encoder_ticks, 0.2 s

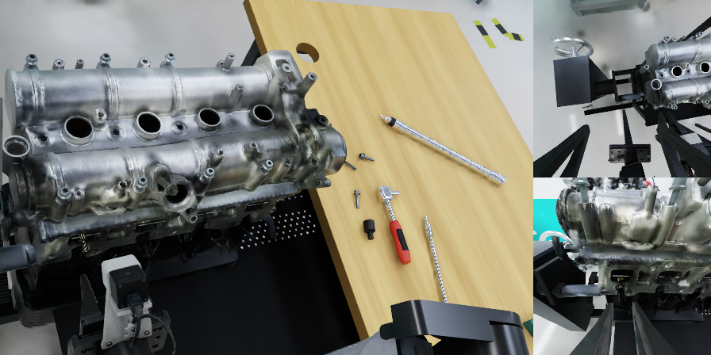R joints 77 106 42 29 64 31, 224 102 101, 95 15 -26, 16 -99 1, 27. L joints 13 77 97 -85 8 12, 270 274 307, 44 -2 -90, 0 -100 2, 92. Camera 1 214 740, 44 -44 -78, -22 -90 38
2930,3249,2526,2379,2778,2406,27,2201,2920,3157,1081,2136,2182,92

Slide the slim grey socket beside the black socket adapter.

2914,3258,2533,2398,2762,2382,26,2201,2920,3157,1081,2136,2182,92
